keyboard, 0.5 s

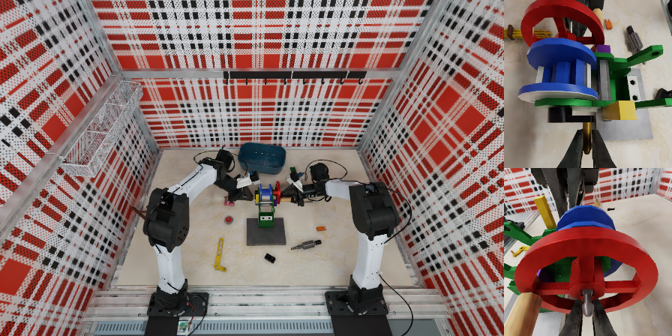R 120 790 502, -97 25 -6, -2 16 99, 8. L -8 757 478, 72 69 -5, 3 -10 -99, 8. Camera 895, 0 77 64, 100 0 0

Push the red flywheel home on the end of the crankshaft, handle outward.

R> d1 w1 z14 L> a1 r1 l1 z14
